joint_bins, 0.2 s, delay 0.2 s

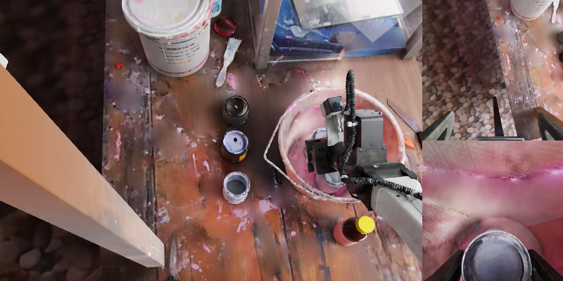R joints 15 104 61 -11 -3 -4, 428 -187 66, 54 20 -82, 35 -94 0, 71. L joints 12 78 98 -84 7 11, 278 349 316, 45 -3 -89, -1 -100 2, 94. Camera 89 6 863, 36 6 -93, 16 -99 0

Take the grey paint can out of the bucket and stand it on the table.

128 128 128 128 128 128 185 128 128 128 128 128 128 255
